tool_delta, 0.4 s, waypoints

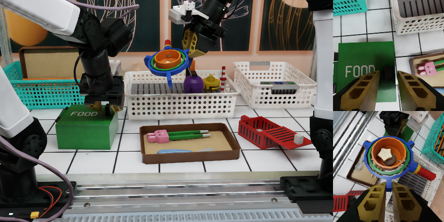R 59 183 851, -47 88 -4, -51 -23 83, 9. L -147 314 811, 3 86 50, 100 0 -7, 31. Camera 403, 0 37 93, 100 0 0

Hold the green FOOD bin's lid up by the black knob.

R500500500500500500491 L503501507500500499501
